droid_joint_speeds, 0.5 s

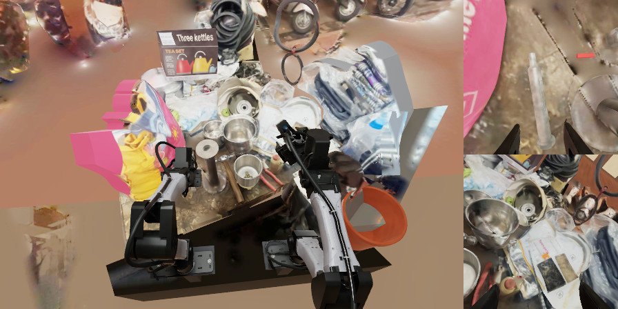R joints -4 51 51 -25 -12 -34, 315 -182 283, 90 16 -41, 35 -83 44, 73. L joints -5 80 41 -25 -1 -1, 310 175 56, 45 -3 -89, -6 -100 0, 40. Camera -184 29 962, 55 -2 -84, -7 -100 -2

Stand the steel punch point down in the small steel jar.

[0.00, 0.00, 0.00, 0.00, 0.00, 0.00, 0.21, 0.00, 0.25, -0.06, 0.29, 0.00, 0.00, 0.58]
